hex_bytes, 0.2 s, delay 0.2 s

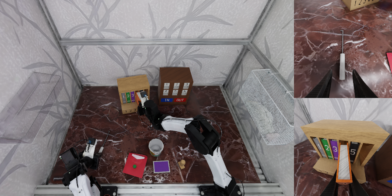R -37 767 609, -41 29 87, 91 0 42, 22. L -276 829 298, 15 72 68, 98 0 -21, 46. Camera 889, 0 77 64, 100 0 0

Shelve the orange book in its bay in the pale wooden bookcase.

8077D38097BC7F4820FFF800800800800800800847
